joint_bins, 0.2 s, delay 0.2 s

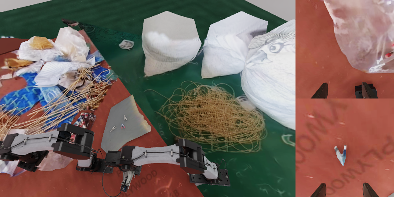R joints 90 125 100 -67 1 -79, -2 102 60, 1 -2 -100, 17 98 -2, 50. L joints 96 74 59 -68 -1 20, -26 540 139, -3 12 -99, 97 -23 -5, 49. Camera -147 28 940, 56 3 -83, 8 -100 2

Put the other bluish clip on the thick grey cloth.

128 128 129 127 128 128 141 128 128 128 128 128 128 138
